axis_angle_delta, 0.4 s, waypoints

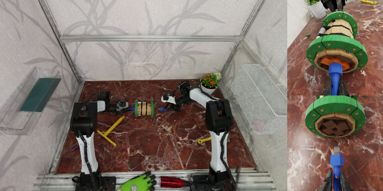R 430 -98 58, -2 71 -70, 100 1 -2, 12. L 431 146 59, 16 -92 -35, -95 -5 -32, 12. Camera -124 66 885, 63 -1 -78, -1 -100 1

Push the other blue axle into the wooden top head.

right position: 0.2 0.0 0.1; rotation: -0.58 -0.80 -0.17 0.6; gripper: 0.0
left position: 0.0 -0.4 -0.3; rotation: -0.82 0.16 -0.54 2.4; gripper: 0.0
